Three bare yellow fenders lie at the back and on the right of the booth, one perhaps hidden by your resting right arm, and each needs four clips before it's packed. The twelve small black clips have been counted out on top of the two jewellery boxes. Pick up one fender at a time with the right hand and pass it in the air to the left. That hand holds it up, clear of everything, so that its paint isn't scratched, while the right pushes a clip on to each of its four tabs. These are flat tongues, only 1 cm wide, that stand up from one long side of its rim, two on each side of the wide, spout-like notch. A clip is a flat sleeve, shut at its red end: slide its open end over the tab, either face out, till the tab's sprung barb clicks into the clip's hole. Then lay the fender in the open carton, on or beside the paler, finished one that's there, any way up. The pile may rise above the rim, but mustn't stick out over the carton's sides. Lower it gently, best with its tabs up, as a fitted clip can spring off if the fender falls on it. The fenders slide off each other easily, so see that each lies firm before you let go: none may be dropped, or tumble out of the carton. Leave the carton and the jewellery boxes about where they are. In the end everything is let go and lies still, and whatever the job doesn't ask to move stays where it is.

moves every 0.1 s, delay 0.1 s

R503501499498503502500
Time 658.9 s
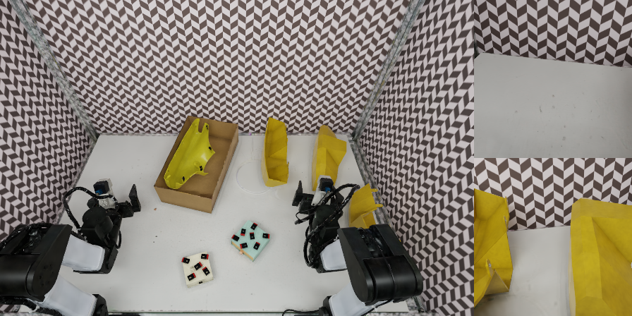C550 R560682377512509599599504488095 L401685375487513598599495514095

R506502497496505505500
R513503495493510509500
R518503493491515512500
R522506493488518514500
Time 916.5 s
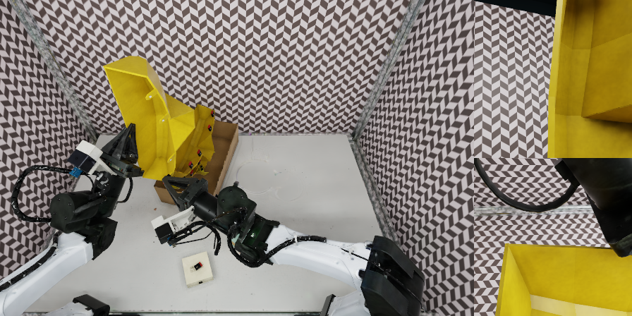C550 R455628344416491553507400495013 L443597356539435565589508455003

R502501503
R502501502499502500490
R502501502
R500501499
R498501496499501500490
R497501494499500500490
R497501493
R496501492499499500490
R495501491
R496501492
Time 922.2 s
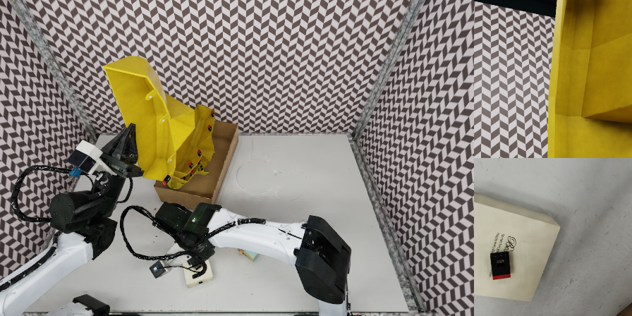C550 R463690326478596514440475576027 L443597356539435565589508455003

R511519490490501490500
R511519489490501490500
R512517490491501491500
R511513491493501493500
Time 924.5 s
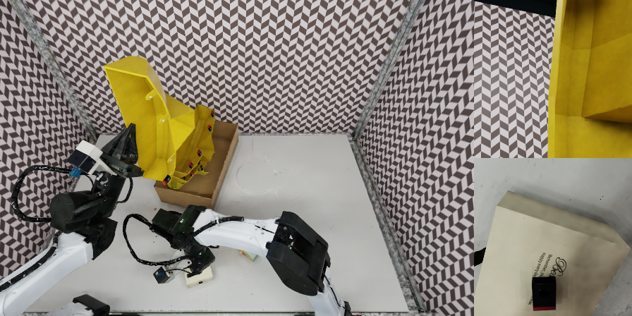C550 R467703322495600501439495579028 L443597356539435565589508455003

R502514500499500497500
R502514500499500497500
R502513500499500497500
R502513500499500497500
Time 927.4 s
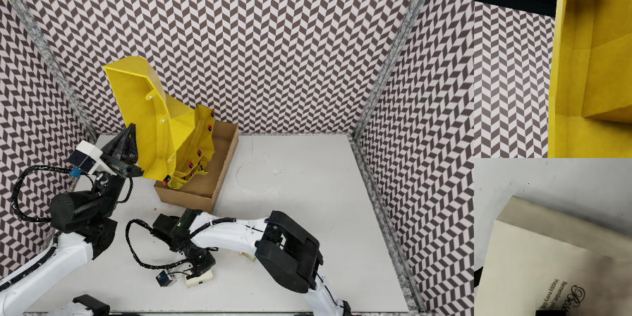C550 R469708321498600499439500579013 L443597356539435565589508455003

R492452504500506513490
R492456502494511515490
R493460500490515517490
R492464497487517518490
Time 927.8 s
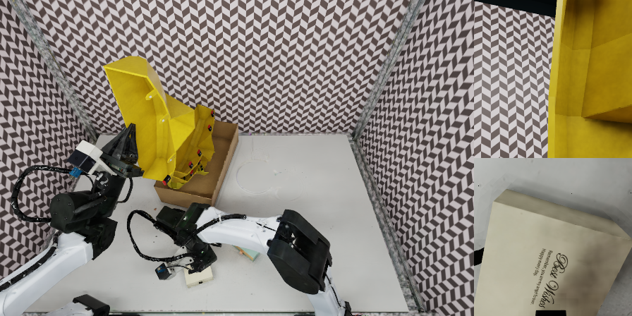C550 R468701323489599496447497585013 L443597356539435565589508455003

R492466494486517519490
R490468493485517520490
R488468493485517521490
R487466495485518521490
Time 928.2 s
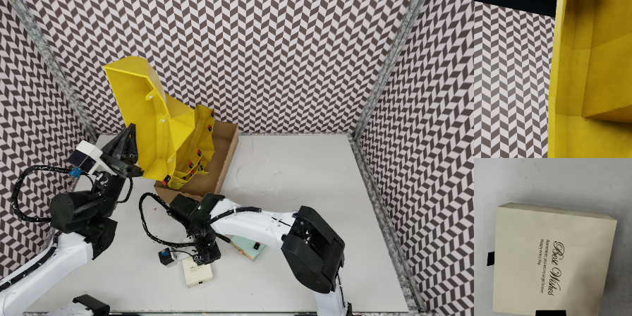C550 R470698322476596485464505593013 L443597356539435565589508455003

R486465495485518522490
R485463496485518522490
R485463497486518522490
R484461498486518523490
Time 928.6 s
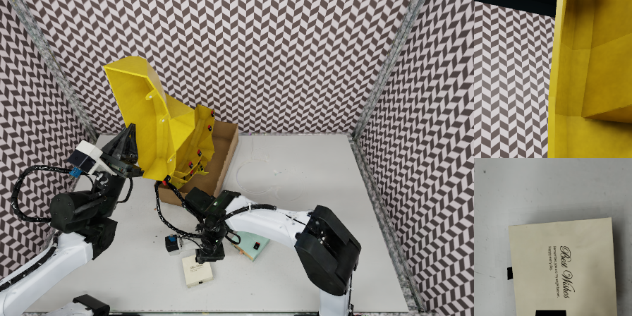C550 R470695321461589477482517597013 L443597356539435565589508455003

R484460499486517523490
R484457500486517523490
R484456502487517523490
R484455502487517523490
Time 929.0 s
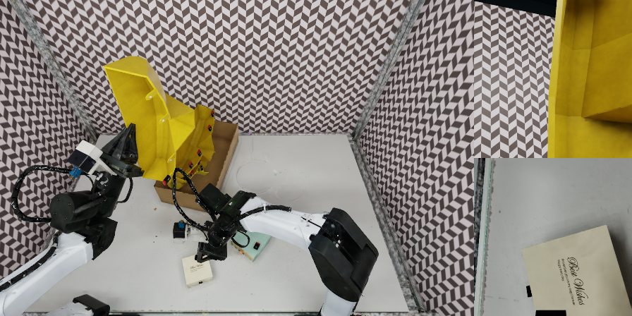C550 R470691320444579474498531595013 L443597356539435565589508455003

R485453503487517524490
R484451505488517524490
R485450506488517524490
R485448507488517524490
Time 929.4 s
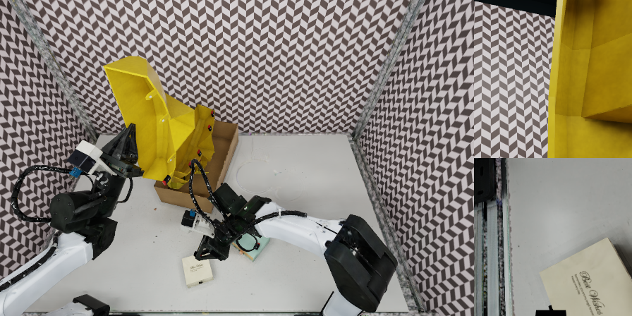C550 R469686320429566476512546588013 L443597356539435565589508455003

R486447508488517524490
R486446509489517524490
R486444509490517524490
R486442510490517524490
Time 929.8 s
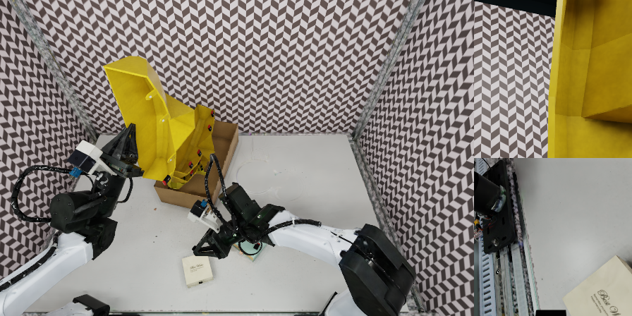C550 R468680321417552482522561576013 L443597356539435565589508455003

R487440511490518525490
R488439511491518525490
R489437511491518525490
R489435513492519524490
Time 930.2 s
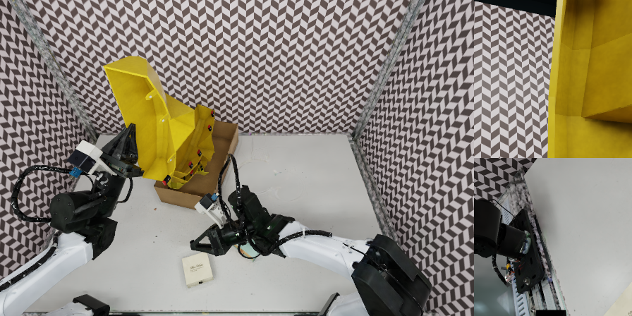C550 R467673323408538492525575560013 L443597356539435565589508455003

R489432514492519524490
R489431513492520524490
R491430513492520524490
R492427513491521524490
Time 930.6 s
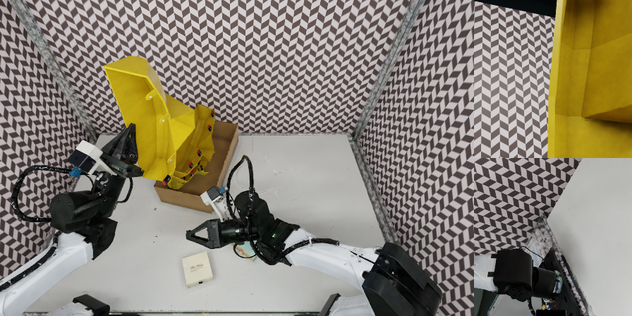C550 R464663325403525505524586544013 L443597356539435565589508455003

R493425514491521524490
R494421515491522525490
R494415516491522525490
R496422514496517522490
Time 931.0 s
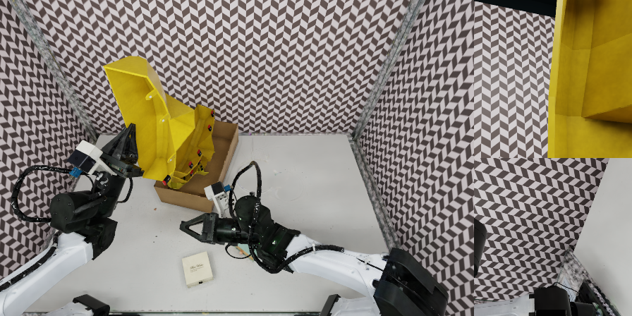C550 R461654328403516520521594526013 L443597356539435565589508455003

R497415514496517523490
R498413513494518523490
R499423509497515520490
R500421510495516521490
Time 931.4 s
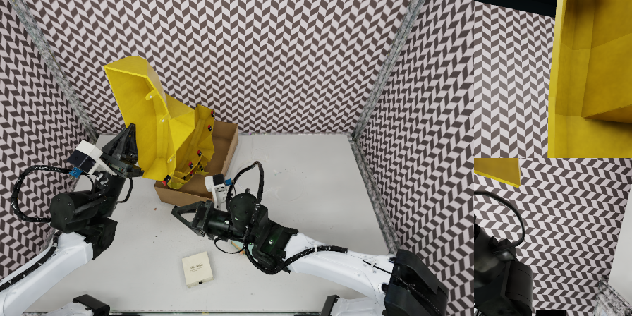C550 R457639331406505533511598516013 L443597356539435565589508455003

R501422512492518521490
R497421520492517520490
R495426529494516519490
R499448525496512514490
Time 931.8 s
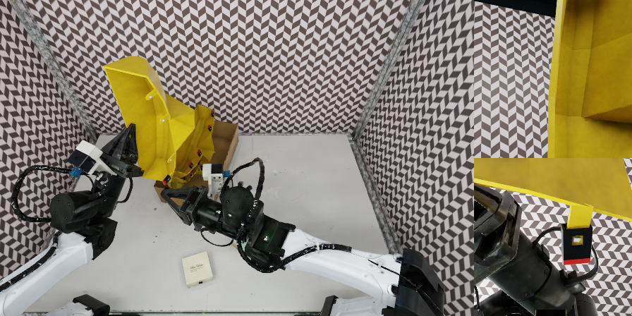C550 R454623335411497545499600506013 L443597356539435565589508455003

R504466514498508509490
R508472506500505507490
R508468503503504508490
R508465502504504509490
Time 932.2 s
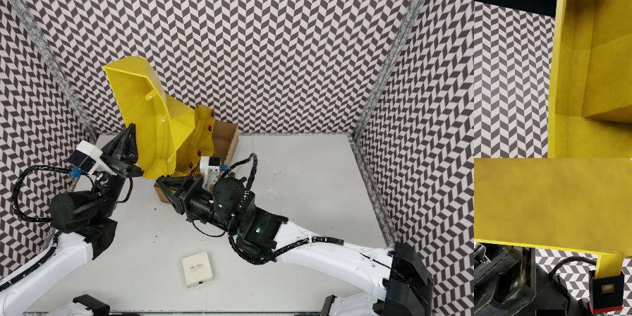C550 R453624339413499549500600501013 L443597356539435565589508455003

R508463501505503509490
R507466500505502509490
R506473499504501507490
R505481498503501505490
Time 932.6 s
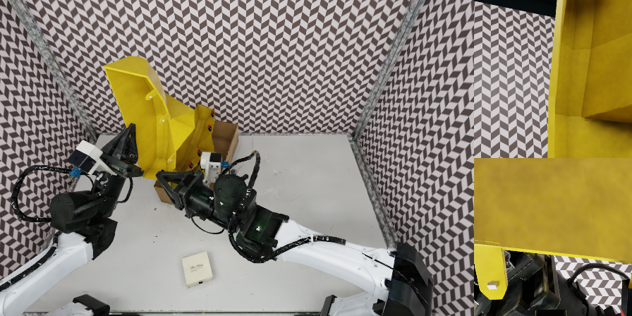C550 R454618339414494551495600503013 L443597356539435565589508455003

R504487498502501503490
R503492498
R501497498
hold
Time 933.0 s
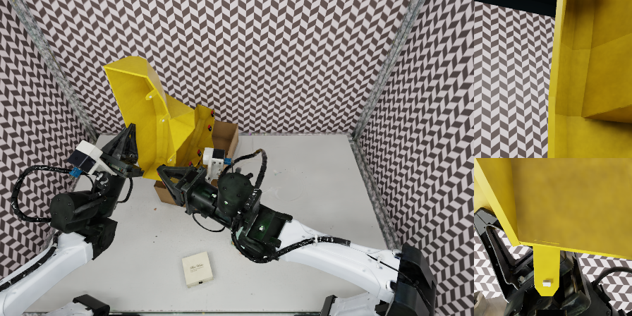C550 R455614339415490552491600505013 L443597356539435565589508455003

R499503499
R499503500
R499503500
R499503500
R499503500
R499502500
R499502500
R499502500
R499502500
R499502500
R499502500
R499502500
R501502502
R502502504
R503502507500501500490
R505502510500502500490
R509502515500504500490
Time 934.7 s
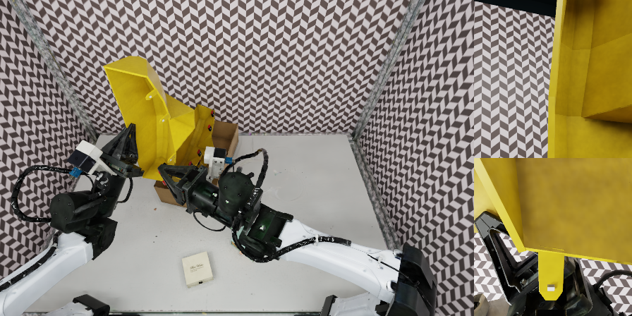C550 R456614341416490553492600505013 L443597356539435565589508455003

R511502518500505500490
R511502518500505500490
R510502516500505500490
R507502512500504500490
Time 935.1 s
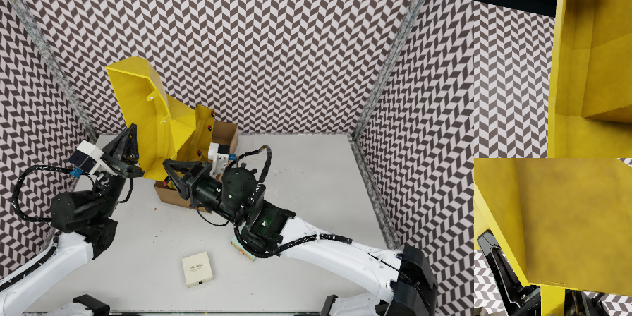C550 R458615344417490555492600506013 L443597356540435565589509454003

R505501507500503500490
R503501504 L498499500
R502501504 L498499500
R502501503 L498499500
R502501503 L498499500
R500501500499501500490
R498501498499500500490
R497501496
R496501494499499500490
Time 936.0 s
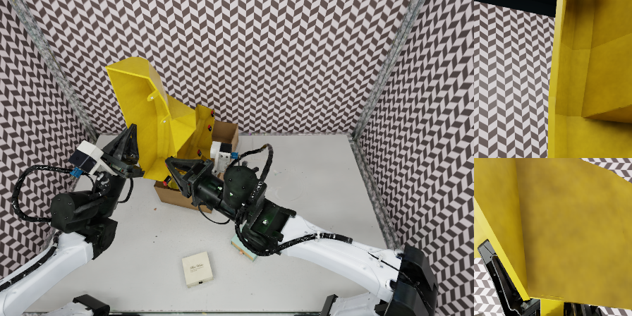C550 R458615345418490556492600506013 L443597356540435565589509454003

R495501492
R494501492500497500490
R495502492
R495502494
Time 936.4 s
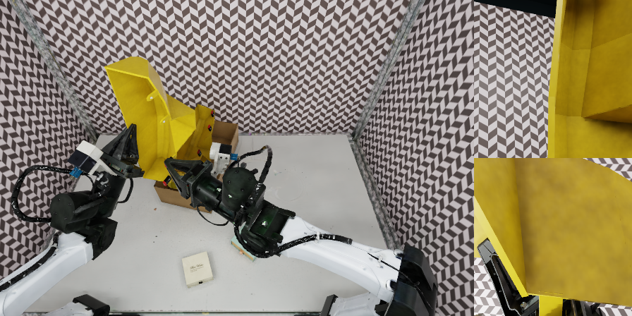C550 R458614344418490557492600506013 L443597356540435564589509454003

R496502494
R496502494
R496502494
R496502494
R496502494
R496502495
R496503495
R497503496 L500501502
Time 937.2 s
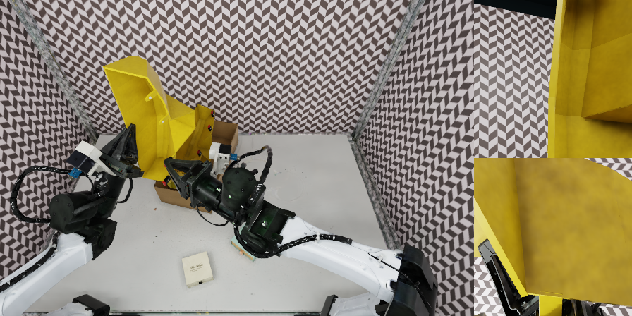C550 R458614344418490556491599506013 L443596355539434564589509454003

R497503496 L500501502
R497503496 L500501502
R497503496 L500501502
R497503496 L500501502
R497503496 L500501502
R497503497 L500501502
R497503497499499499515 L500501502
R497503497499499499515 L500501502
R497503497499499499513 L500501502
R505503510499504499500 L505500498
R509503516499507500500 L507499495501504502497
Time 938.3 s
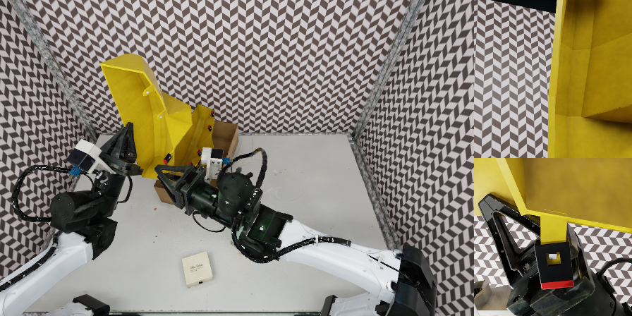C550 R454614338414490549491599505028 L441597358535435568591506459003

R508502515499507500500 L507498494502504502497
R516503507499506500500 L507498495502504501497
R525503499500505500500 L506498495502504501497
R531513497497504494500 L504498495502503501497
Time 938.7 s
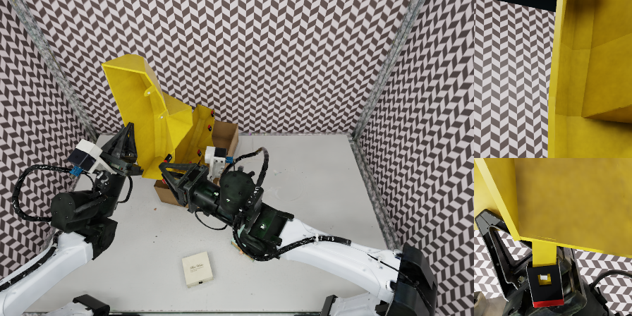C550 R457618341415493553494600504028 L442597357536435567590507458003

R534517497495503490500 L502498496
R526514499495503491500 L501498497
R522528499493501486500 L500497498
R520539498491500482500 L499498499
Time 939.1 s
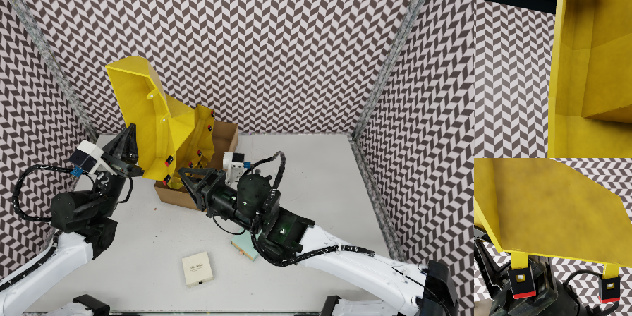C550 R466622341417502556502600500028 L442597357538435566590508456003

R517534498492499484500 L499498499
R519535496491499483500
R520536494491498483500
R518530495492498485500
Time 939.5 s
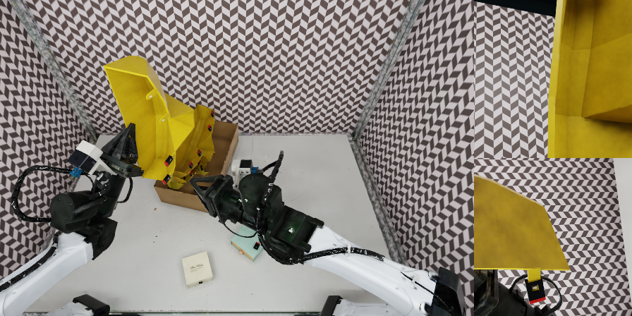C550 R472634341420522556520597489028 L442597356538435565590508456003

R520531494492498484500
R521535494491498483500
R518527494493498486500
R520528494492498485500
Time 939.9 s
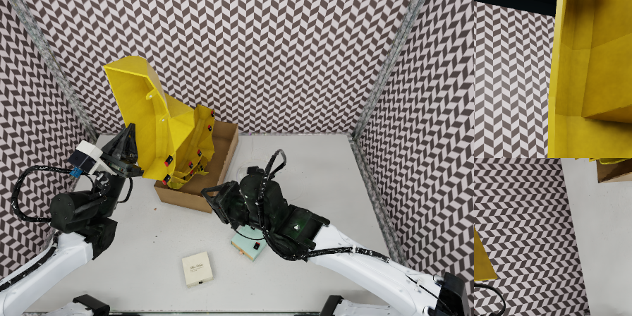C550 R478645341425541553536591480028 L442597356538435565590508456003

R521530494491497484500
R518523495493498487500
R519525495493498486500
R519528495492497484500
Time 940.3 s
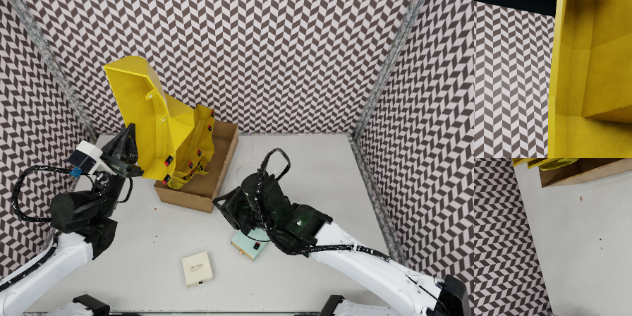C550 R484655340432556548549583472028 L442597356538435565590508456003

R516523497493498486500
R517527497492498485500
R519527497492498484500
R516521498493498487500
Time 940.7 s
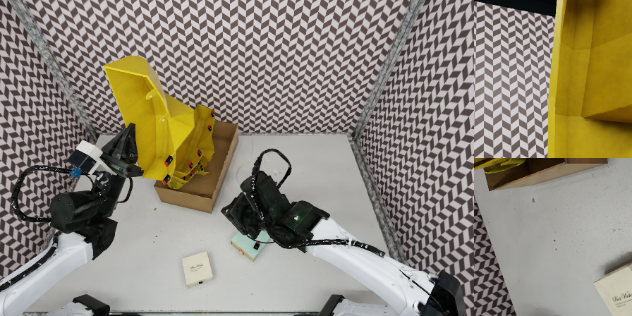C550 R491666339443571541562571465028 L442597356538435565589508456003

R518523498493498485500
R519526498492498484500
R517521499493498487500
R519525499492499485500
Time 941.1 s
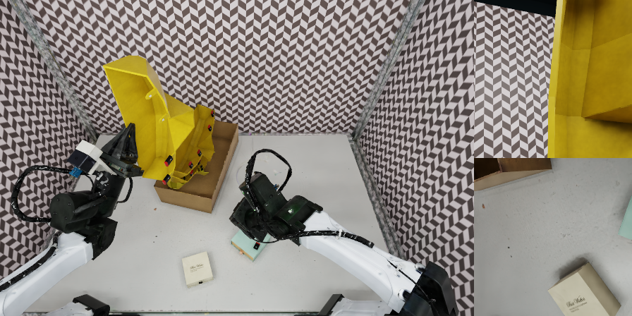C550 R496676339454582533572556459028 L442597356538434565590508456003

R521527498492498484500
R517522499494499486500
R519522500494499485500
R519520500495499485500
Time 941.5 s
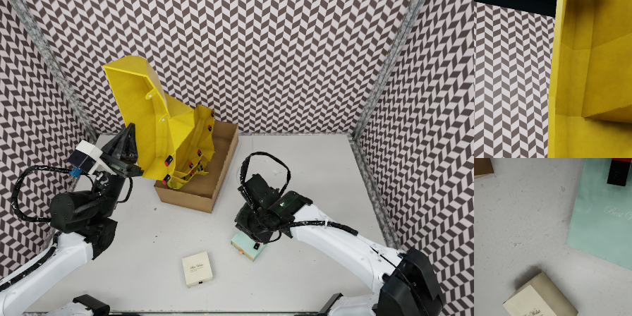C550 R501684338465590525579543456028 L442597356538434565590508456003

R520521501494500485500
R517515502496500488500
R515510502497500490500
R513507502498500491500
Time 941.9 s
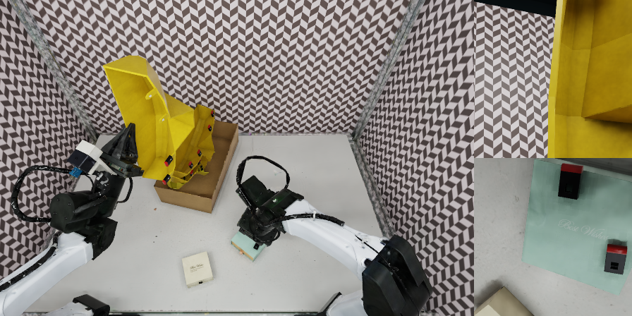C550 R506691337476595518584530454028 L442597356538434565589508456003

R512507502498500491500
R511507502499500492500
R510505503499500492500
R509504503499500493500
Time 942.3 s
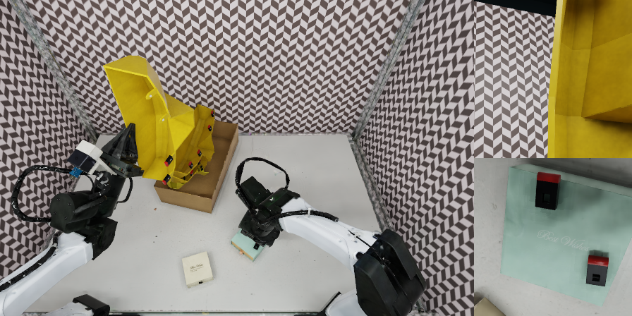C550 R508694337481597516585525454028 L442597356538435565589508456003

R510505503499500493500
R510504502499501493500
R508502502499501494500
R507500502500500495500
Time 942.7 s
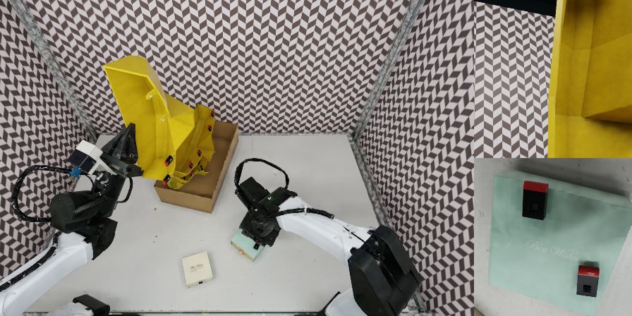C550 R509697337484598514586521454028 L442597356538435565589508456003

R506498502500500496500
R505497502500500497500
R505497502500501497500
R505497502500501497500
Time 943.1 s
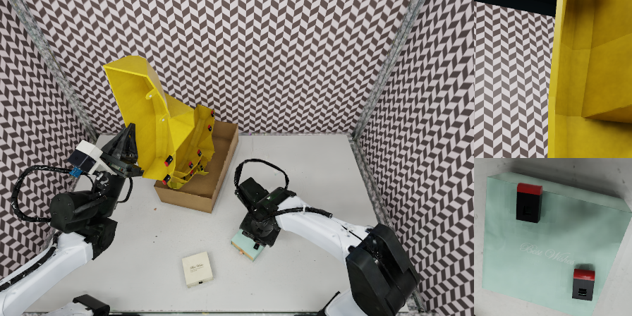C550 R509697338485598514586520454028 L442597356538435565589508456003

R504497501500501497500
R503499500
R502500500
hold
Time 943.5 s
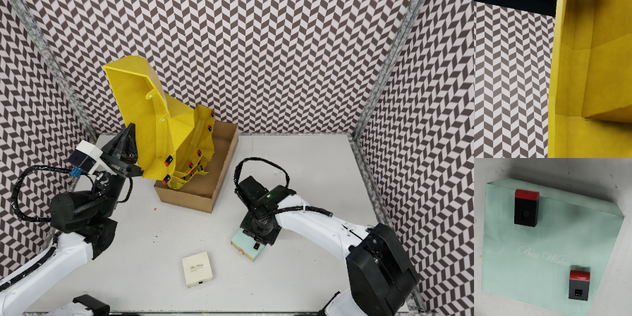C550 R510696338488598514587518453028 L442597356538435565589508456003

hold
hold
hold
R500509498498500498500
R500517497496499496500
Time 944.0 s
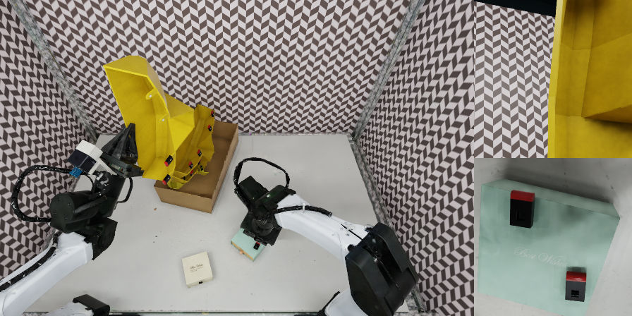C550 R511697338488598513587517453028 L442597356538435565589508456003

R500517497496499496500
R501517497496499496500
R501515497496500497500
R501516497496500497500
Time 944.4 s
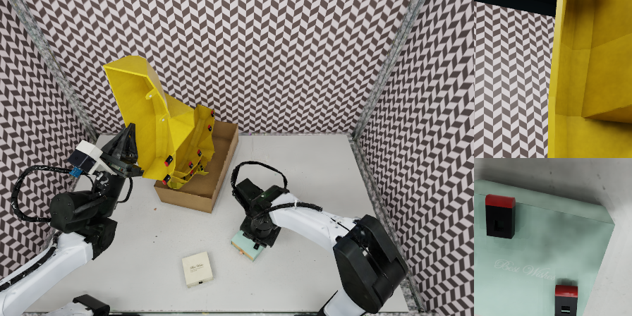C550 R512702337494599508587509453028 L442597356538435565589508456003

R501514497496500497500
R501512497497500498500
R501510497497500498500
R501510497497500498500
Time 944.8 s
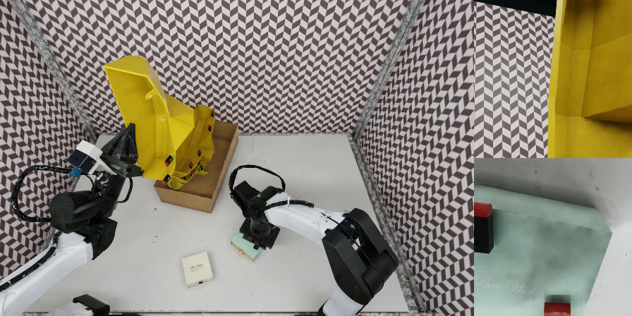C550 R512706336497600504588505452028 L442597356538435565589508456003

R501511497497499498500
R501510497497499498500
R500506497
R499504498
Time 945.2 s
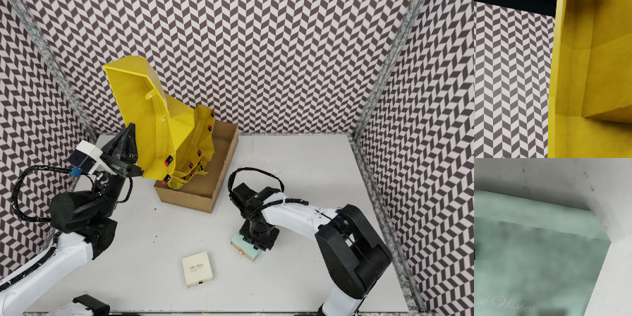C550 R513708336500600501588501452028 L442597356538435565589508456003

R499502499
R499502499
R499502499
R499502499
R499502499
R499502499
R499502499
R499502499
R499502499
R499502499
R500502499500500501472
R500502499500500500472
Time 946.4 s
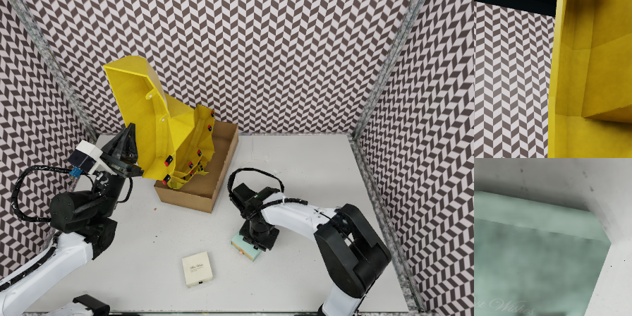C550 R513708336499600501588501452013 L442597356538435565589508456003

R500502498500500500488
R500502498500500500488
R500502498500500500488
R499496500501500501490
R499490502503500502490
R497478504507500506490
R495466507511500509490
R493454506513496506490
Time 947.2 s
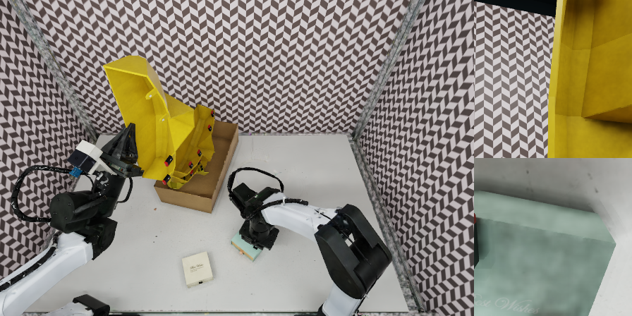C550 R512706336497600504588505453013 L442597356538435565589508456003

R493449504514493502490
R496462502510494498490
R502474502506497498490
R507483502503500498490
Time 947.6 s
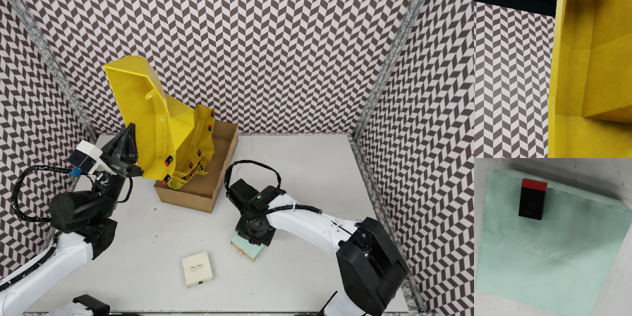C550 R508697337493599514590512459013 L442597356538435565589508456003

R507485502503500499490
R505485503503501499490
R504485504504501500490
R503486504503501500490
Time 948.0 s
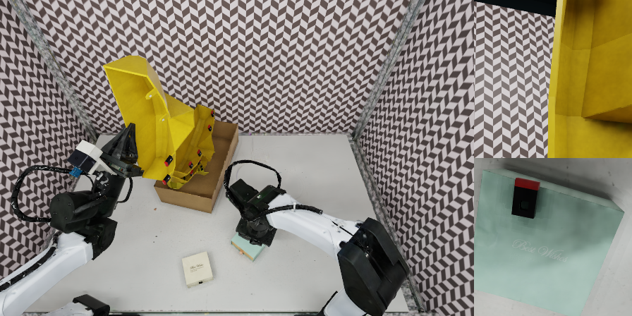C550 R509696337495599514591510459013 L442597356538435565589508456003

R502490503
R501496501
hold
hold
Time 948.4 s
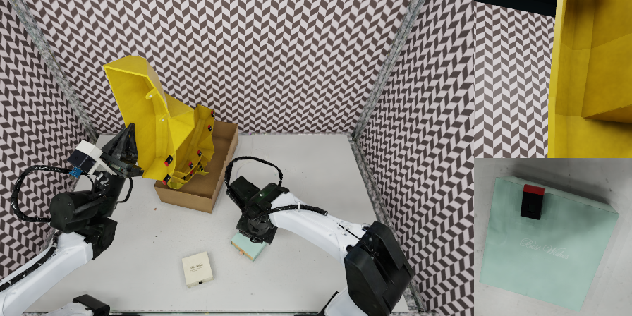C550 R510693337495599516591511459013 L442597356538435565589508456003

hold
R497491500506495497490
R494480500511490494490
R491470500516485491490
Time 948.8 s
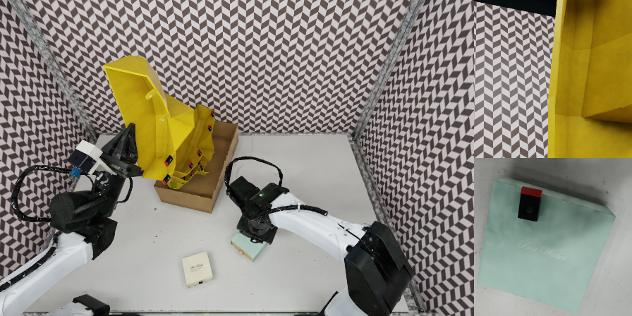C550 R510692337497598519592510463013 L442597356538435565589508456003

R490465502518484491490
R493466503519484489490
R496469503519484487490
R496469503520484487490
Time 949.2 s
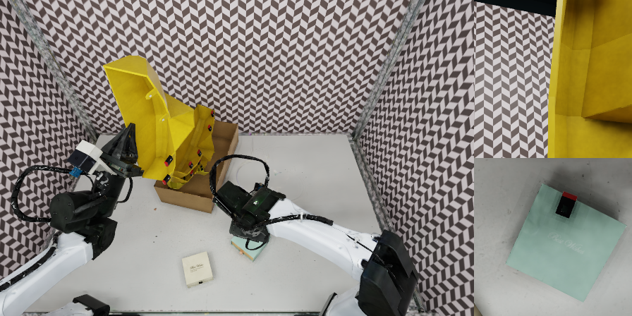C550 R505681337500593536598507482013 L442597356538435565589508456003

R495467504520484487490
R495465505520484487490
R494463506521484488490
R494464505521484488490
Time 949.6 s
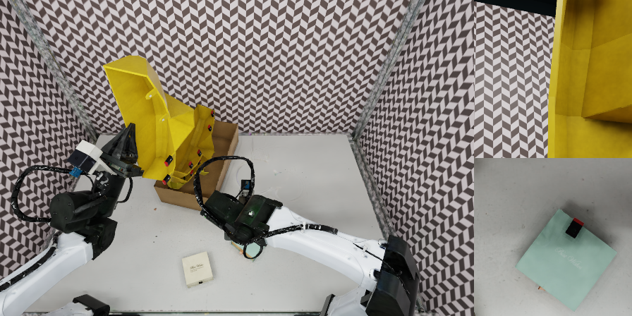C550 R502672337502585553600498500013 L442597356538435565589508456003

R494464505521484488490
R492463505521484488490
R491462505522484488490
R490461505522484488490
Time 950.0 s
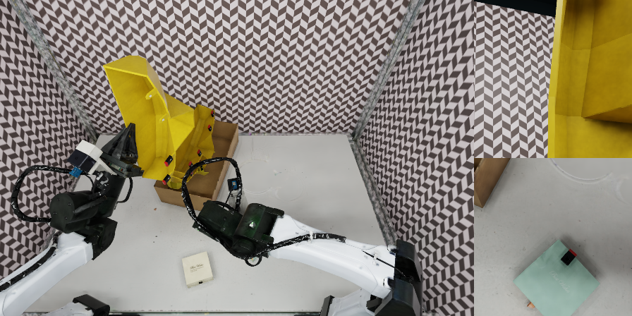C550 R500662337500573568597484517013 L442597356538435565589508456003

R489461505522484489490
R488459506522484490490
R487459506522484491490
R486459505522484491490
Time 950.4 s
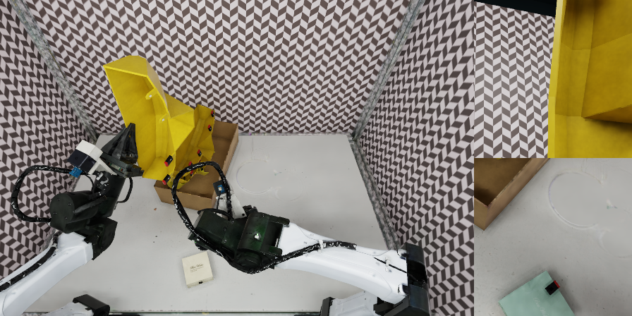C550 R498651337495560580590468529013 L442597356538435565589508456003

R485460504522484491490
R484464503522483490490
R484466502522483489490
R483467502521484489490
